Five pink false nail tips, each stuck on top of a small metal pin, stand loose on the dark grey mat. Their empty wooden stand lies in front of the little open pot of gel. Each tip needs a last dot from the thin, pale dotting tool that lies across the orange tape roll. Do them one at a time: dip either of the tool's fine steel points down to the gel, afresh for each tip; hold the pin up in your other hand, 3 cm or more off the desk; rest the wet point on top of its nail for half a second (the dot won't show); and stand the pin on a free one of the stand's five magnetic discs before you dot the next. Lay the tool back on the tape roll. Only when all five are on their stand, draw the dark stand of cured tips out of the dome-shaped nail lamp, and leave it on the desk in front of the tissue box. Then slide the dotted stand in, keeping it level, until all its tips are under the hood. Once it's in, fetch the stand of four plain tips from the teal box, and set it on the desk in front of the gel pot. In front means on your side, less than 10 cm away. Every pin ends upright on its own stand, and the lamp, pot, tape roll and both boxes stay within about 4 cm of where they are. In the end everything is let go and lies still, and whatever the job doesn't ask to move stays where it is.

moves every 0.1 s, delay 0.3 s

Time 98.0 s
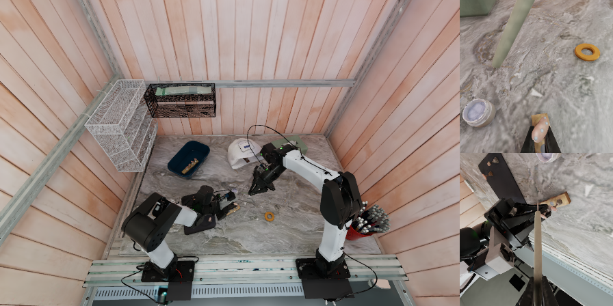C550 R522680343435568465576561479007 L507706342582548531532506406010

L493518492493499506491
L492518492493498506491
L492518492493498506491
L492518492493498506491
L492518492493498506491
L492518492493498506491
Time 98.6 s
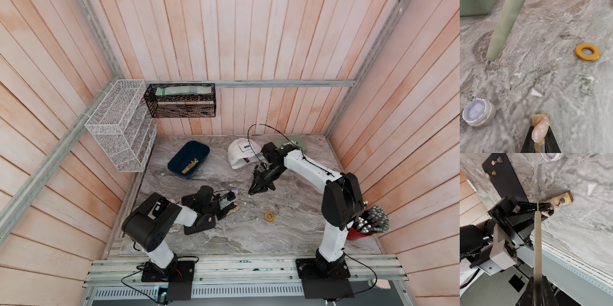C550 R522679342435567465575562479007 L507706342582548531533506406010

L492518492493498506491
L492518492493498506491
R500500500 L500500500500500500491
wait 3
L500502499498500504491
L500501499497500507491
L500500500496500510491
L500500501496499513491
L500500501496500514491
L500499500497500514491
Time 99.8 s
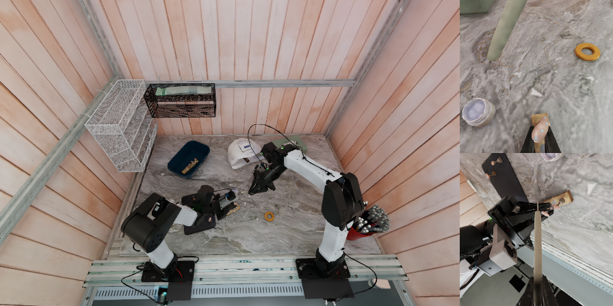C550 R522679342435567465575562479007 L507706342581550530533504406010

L499499500497500514491
L498498500498500513491
L498495499499501510491
L498492499500501507491
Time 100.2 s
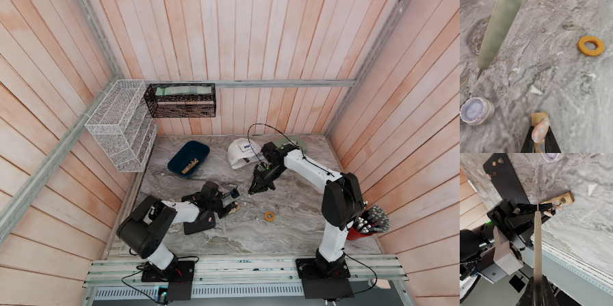C550 R521678343435567466575562479007 L508706343574562528533503406010

L497491499502501501491
L498489499503501496491
L499488500505501492491
L501487500507502489491
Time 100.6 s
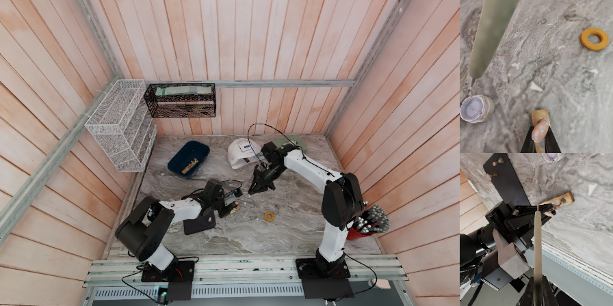C550 R521678343435567466575562479007 L508706343569567526533503406010

L509473512512502483491
L514465517515502479491
L512465515514502479491
L511464514513502480491
